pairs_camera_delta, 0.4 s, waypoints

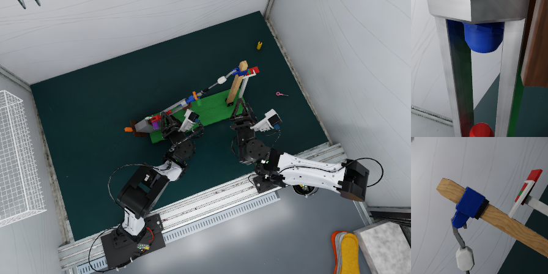R 127 -109 866, -5 -98 21, 48 16 86, 58. L -157 -84 1010, -50 -84 22, 38 1 93, 30. Camera 1093, 0 -25 -97

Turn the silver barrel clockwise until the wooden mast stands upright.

R: position x=+0 y=+0 z=+0 rotation rx=+0.0 ry=+0.0 rz=-0.2 grip=+1 | L: position x=-2 y=-1 z=+0 rotation rx=-2.8 ry=+1.3 rz=+1.1 grip=-30
